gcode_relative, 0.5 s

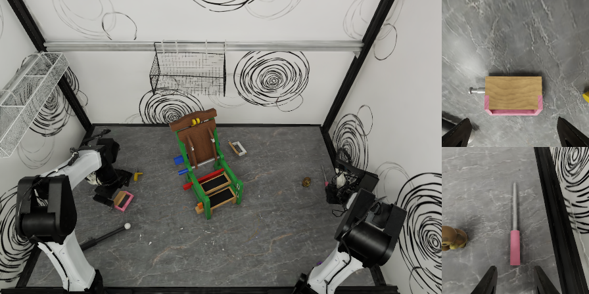R 370 -496 44, 69 -4 -72, -6 -100 -1, 38. L 342 316 57, 1 1 -100, 93 -36 0, 92. Camera -125 -53 897, 64 -1 -77, -1 -100 1

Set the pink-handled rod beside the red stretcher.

T1 G91 G1 X11.3 Y-3.6 Z-15.2 A-0.1 B0.7 C-0.1 S38.6
T2 G91 G1 X0.0 Y0.0 Z0.0 A0.0 B0.0 C0.0 S93.1
